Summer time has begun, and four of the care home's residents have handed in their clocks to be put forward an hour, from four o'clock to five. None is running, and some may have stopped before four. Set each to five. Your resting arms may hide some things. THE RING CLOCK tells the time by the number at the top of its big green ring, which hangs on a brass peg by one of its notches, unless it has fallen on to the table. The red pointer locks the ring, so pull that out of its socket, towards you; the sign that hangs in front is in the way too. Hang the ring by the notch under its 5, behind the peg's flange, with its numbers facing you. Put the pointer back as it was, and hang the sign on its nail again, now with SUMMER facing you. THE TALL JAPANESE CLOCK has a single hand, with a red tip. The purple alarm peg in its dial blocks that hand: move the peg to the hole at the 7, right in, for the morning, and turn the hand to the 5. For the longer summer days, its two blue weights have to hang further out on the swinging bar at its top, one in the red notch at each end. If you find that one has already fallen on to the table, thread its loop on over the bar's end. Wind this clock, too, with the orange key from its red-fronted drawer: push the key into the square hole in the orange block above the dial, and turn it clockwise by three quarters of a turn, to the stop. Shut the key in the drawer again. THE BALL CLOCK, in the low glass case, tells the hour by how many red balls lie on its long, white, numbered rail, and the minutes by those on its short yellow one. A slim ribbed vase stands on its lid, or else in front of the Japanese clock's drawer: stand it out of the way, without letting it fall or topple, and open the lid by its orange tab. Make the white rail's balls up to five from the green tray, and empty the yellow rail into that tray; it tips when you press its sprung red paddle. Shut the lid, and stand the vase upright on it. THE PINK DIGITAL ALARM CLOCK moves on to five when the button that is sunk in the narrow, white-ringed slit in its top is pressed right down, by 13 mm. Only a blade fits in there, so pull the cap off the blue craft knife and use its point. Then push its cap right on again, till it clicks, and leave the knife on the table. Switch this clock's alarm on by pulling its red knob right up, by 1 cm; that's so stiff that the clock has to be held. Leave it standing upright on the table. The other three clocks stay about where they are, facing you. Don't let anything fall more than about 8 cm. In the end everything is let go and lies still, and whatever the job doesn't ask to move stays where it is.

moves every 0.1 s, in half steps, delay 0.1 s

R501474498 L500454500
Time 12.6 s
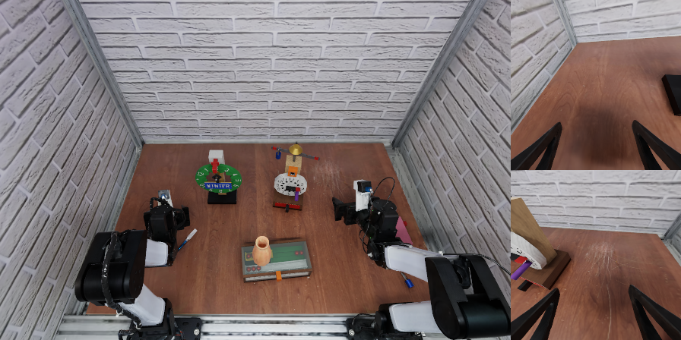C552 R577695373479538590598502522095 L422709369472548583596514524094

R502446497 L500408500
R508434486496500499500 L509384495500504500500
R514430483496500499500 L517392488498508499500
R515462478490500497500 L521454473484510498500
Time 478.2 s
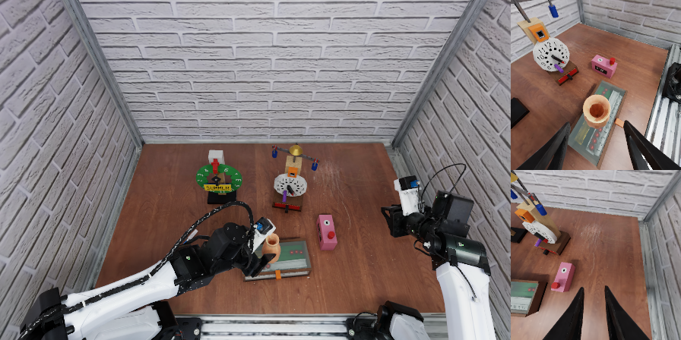C552 R593666345483564575598500522028 L506674323568556548558500418072

L438420456495500506500
L455456467493500509500
L472488478493500509500
L484514485493500509500
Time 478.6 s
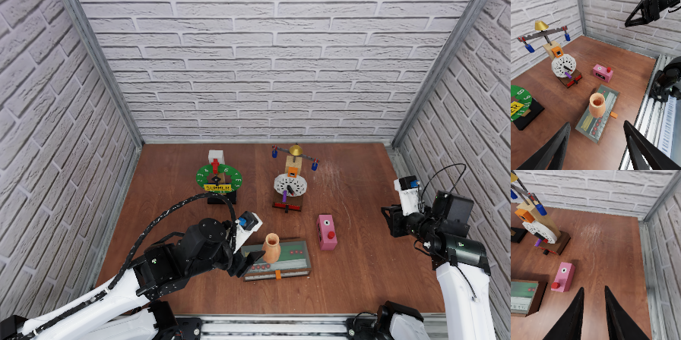C552 R593666345483564575598500522028 L500662318568556548557500418072

L490514490495500506500
L495504493
L497500498
hold
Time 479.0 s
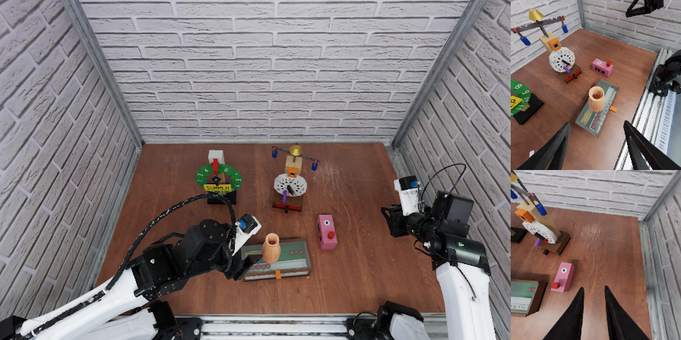C552 R593666345483564575598500522028 L499665317566560546557500418072

L498496499
L500496500
L500496500
hold
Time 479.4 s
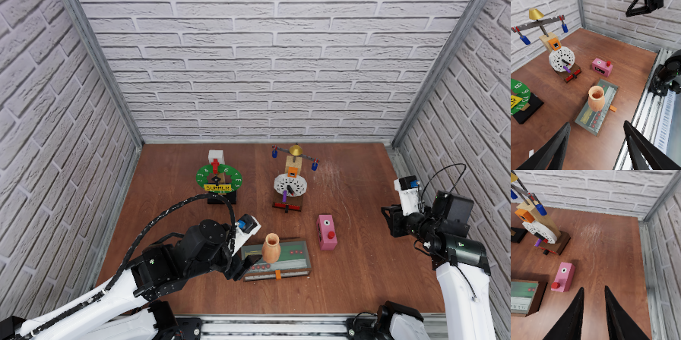C552 R593666345483564575598500522028 L498664317566560546557500418072

hold
hold
hold
hold
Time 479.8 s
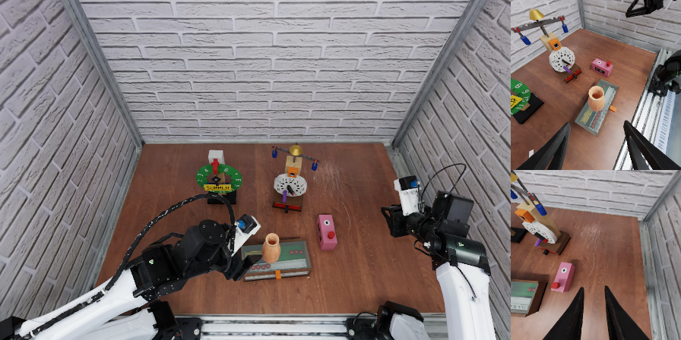C552 R593666345483564575598500522028 L498664317566559546557500418072

hold
hold
hold
hold
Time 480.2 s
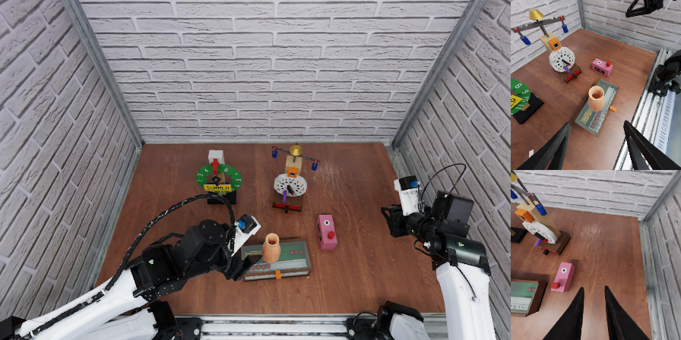C552 R593666345483564575598500522028 L498664317566559546557500418072

hold
hold
hold
hold
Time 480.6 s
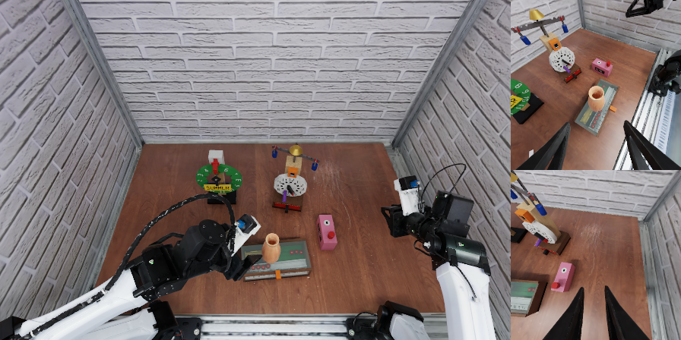C552 R593666345483564575598500522028 L498664317566559546557500418072

done
